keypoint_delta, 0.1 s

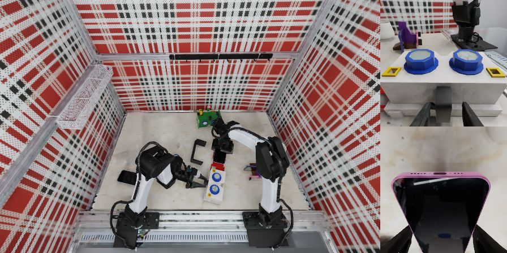R 186 824 481, 3 100 8, 97 -1 -26, 71. L 72 844 296, 95 14 -26, -27 -1 -96, 41. Camera 885, 0 77 63, 100 0 0

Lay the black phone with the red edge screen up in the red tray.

R500500500512500497488500504 L503498501501500505498499497
